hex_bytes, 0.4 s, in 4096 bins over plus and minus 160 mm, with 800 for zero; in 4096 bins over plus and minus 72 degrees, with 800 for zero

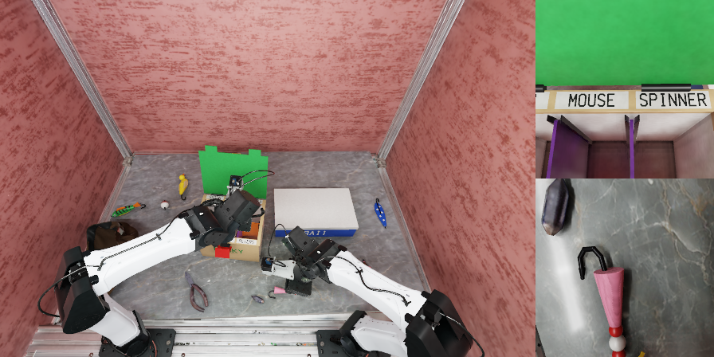R 73 817 265, -31 95 4, 18 2 98, 43. L -83 681 435, 8 67 74, 99 1 -12, 26. Camera 892, 1 77 63, 100 -1 0

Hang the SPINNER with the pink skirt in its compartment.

76A7FE9757FD7FF806867800800800800800800B47
